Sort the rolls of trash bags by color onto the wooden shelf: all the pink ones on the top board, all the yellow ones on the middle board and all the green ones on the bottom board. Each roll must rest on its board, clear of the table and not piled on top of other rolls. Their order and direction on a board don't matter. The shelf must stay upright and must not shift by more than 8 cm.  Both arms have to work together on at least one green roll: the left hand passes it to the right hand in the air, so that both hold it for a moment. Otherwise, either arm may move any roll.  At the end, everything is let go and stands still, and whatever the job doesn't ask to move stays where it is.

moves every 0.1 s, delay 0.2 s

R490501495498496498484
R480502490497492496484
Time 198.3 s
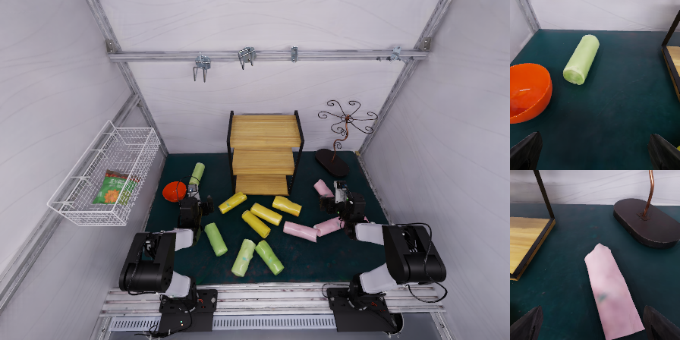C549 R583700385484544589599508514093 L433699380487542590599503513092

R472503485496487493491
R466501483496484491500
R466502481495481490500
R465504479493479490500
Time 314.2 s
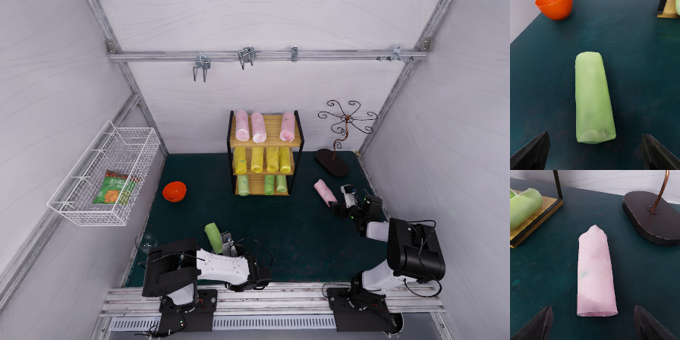C549 R592705381469547583594502534075 L466704324456553573590520540079

R497523519500497499500 L490521513
R496525524500496499500 L490524515
R495520528503497499500 L494526519502501497500
R491512531507497498500 L498527523504503496500
R491507526507498498500 L501521520504503496500
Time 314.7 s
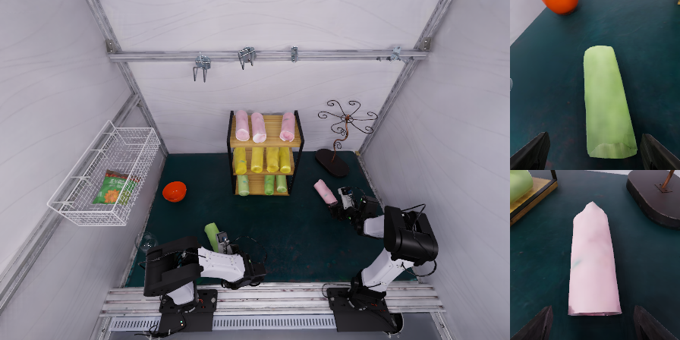C549 R592716385468552579594505534075 L459710327453553570588524541079

R494502518506500499500 L507512516504503496500
R499493513506501499460 L512503511504503496460
R501491511505502499460 L510499509505502496460
R500494509504502499460 L507498507505502497460
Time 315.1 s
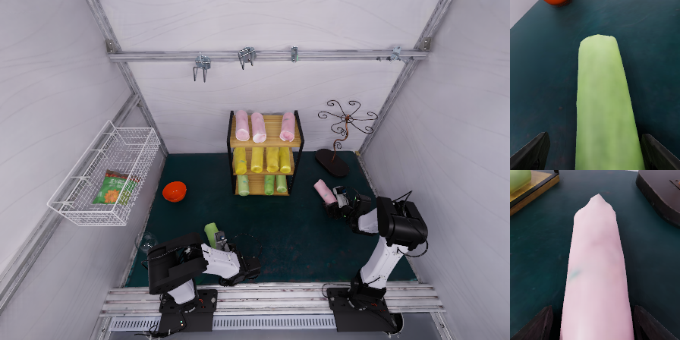C549 R590719389466550580593503538056 L458716330454554570588524540060

R500495508503501499460 L506498507505501497460
R500494508503501499460 L506497507505501497460
R500494507503501499460 L506497506504501497460
R500494506503501499490 L505497505503500497460
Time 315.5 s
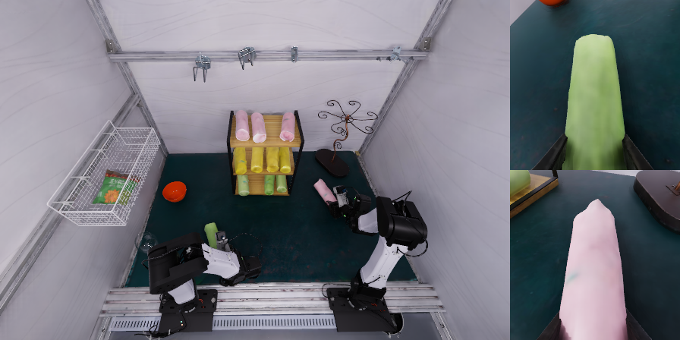C549 R590719390466550580593503537045 L458716330454554571589523539042

R500494505 L504497503503500497490
R501486502 L504489502
R502480500 L505481501
R502460496 L509461500
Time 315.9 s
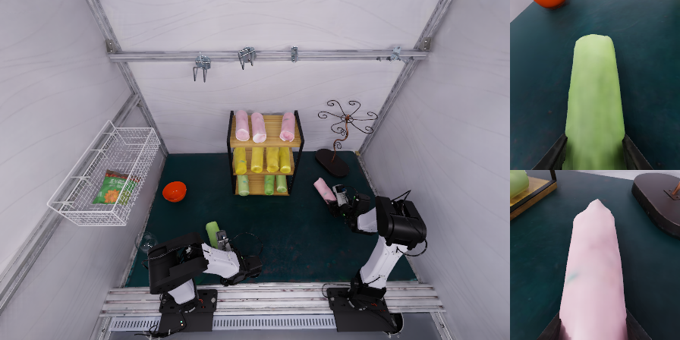C549 R590718391467548581593501536045 L459716331456553572590520540042

R503441493 L512445499
R493430487499501500490 L511442500500501503490
R482433480495503500490 L507447499499502506490
R475455474489505501490 L502462500499503508490
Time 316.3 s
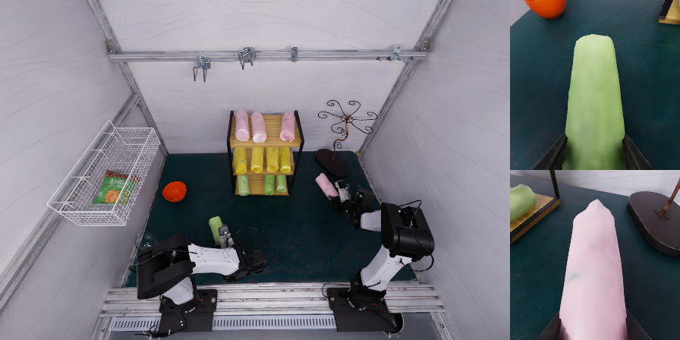C549 R590701391468544584593498536045 L466703334460554574591512540042

R473474471485506501490 L502473502499504507490
R479486472483509501490 L504479504500505506490
R490495477485509500490 L504483504500505505490
R491488479488510499490 L508485507501505503490
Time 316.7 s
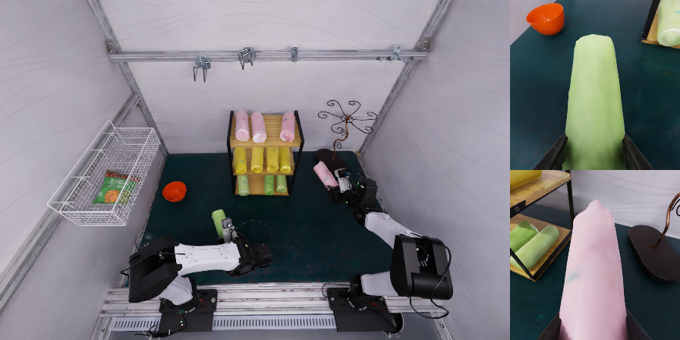C549 R579684386470547583594499535045 L469695335461553575591514538042

R489481479489511499490 L510487509502505502490
R483472477491511499490 L514488513503505500490
R489475481493509499490 L512489511503504499490
R492477480494511498490 L514491513504505499490
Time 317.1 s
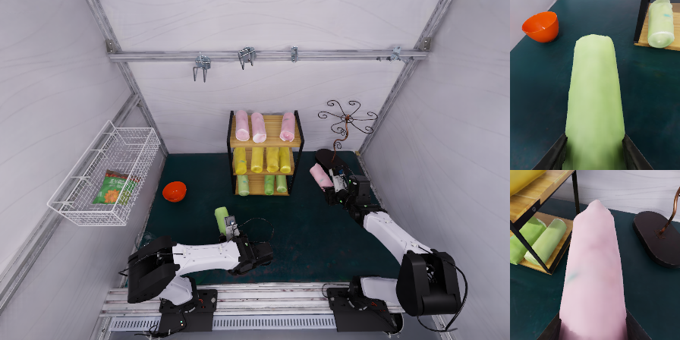C549 R572678381475555580596502529045 L471693337463552577593516534042

R492480478492512498490 L516492514504506499490
R486475475492512497490 L518493516505506498490
R493476479495511498490 L514494513504505499490
R496475480496513498490 L515497513504505499490
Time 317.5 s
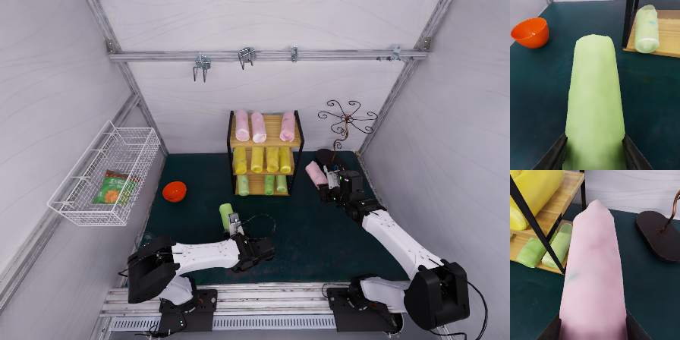C549 R564671377479559578597503524045 L476692341468550580594513530042

R496476478496513497490 L515500514504505500490
R489472476496513497490 L516502516505506500490
R495477481497511497490 L513502513504505500490
R498481484497513497490 L515502513504505499490
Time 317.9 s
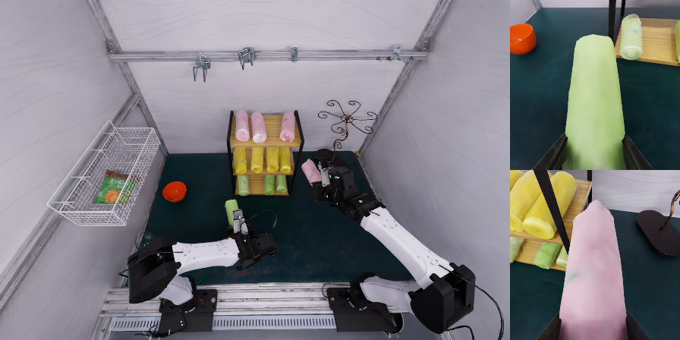C549 R556661372484560578598503518045 L480693345472548583596510526042

R498484484497513495490 L517501515505505499490
R490479482498513495490 L519503517505506498490
R496481485499510496490 L515502514504505499490
R498480489501511496490 L517501514505505498490
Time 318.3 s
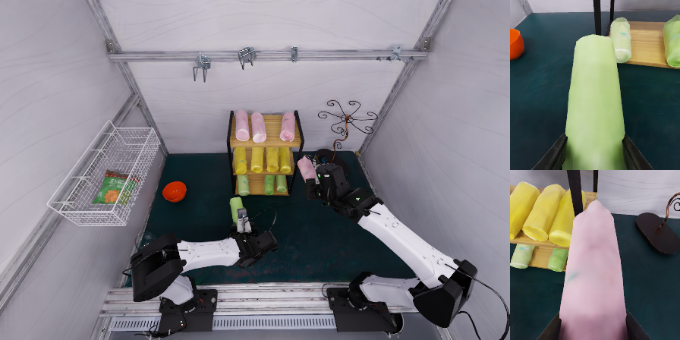C549 R548653368488560579599503513045 L483695348476546586597510522042

R497480491502512495490 L520502515505506497490
R489475493504512495490 L521504517505507496490
R494480494503509495490 L517502514504506497490
R498480496505510495490 L520501515504506495490
